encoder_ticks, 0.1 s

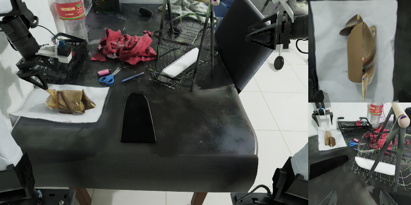R joints -19 101 95 -75 -71 -81, 374 -269 289, 35 88 -33, 93 -38 0, 55. L joints 12 111 99 -82 14 103, 349 341 140, -3 -25 -97, -100 2 2, 92. Camera -184 -3 560, 71 1 -70, 2 -100 1
1834,3195,3124,1191,1243,1127,55,2183,3311,3172,1111,2209,3225,92

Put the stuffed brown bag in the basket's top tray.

1834,3195,3124,1191,1243,1127,56,2183,3309,3103,1181,2211,3225,93
